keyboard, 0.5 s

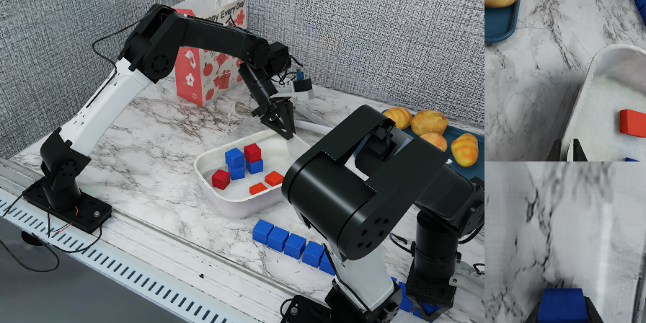R 314 635 386, 18 98 -12, -50 -2 -87, 30. L 113 594 817, 51 63 -59, -57 -26 -78, 11. Camera 658, 0 64 77, 100 0 0

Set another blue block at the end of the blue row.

R> x15 L> x9
